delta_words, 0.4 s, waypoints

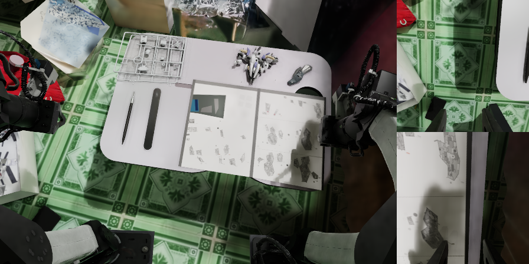R 320 679 211, 2 99 15, 99 1 -15, 37. L -344 597 234, 4 97 24, 99 0 -16, 38. Camera 716, -1 95 32, 100 1 0

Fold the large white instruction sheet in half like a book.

R right 3 down 12 near 2 cw 1 open 1 L right 0 tipaway 0 open 1
